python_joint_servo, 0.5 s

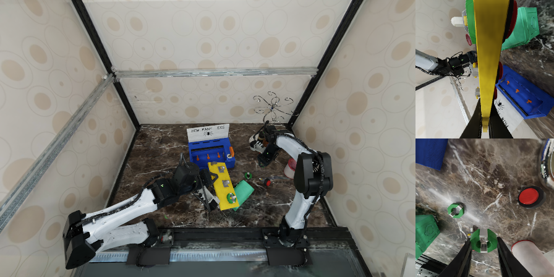R joints 4 106 81 -62 -4 -35, 353 -266 92, 3 7 -100, 63 -78 -3, 39. L joints -56 60 46 -16 2 109, 192 14 242, 47 -73 -50, 1 57 -82, 8. Camera -135 40 883, 65 1 -76, 0 -100 -1
right.servo_j([0.071, 1.859, 1.422, -1.082, -0.067, -0.604])
right.gripper.move(0.039)
left.servo_j([-0.974, 1.039, 0.806, -0.287, 0.028, 1.895])
left.gripper.move(0.008)

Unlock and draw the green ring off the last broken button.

right.servo_j([0.021, 2.013, 1.435, -0.991, 0.020, -0.525])
right.gripper.move(0.026)
left.gripper.move(0.000)
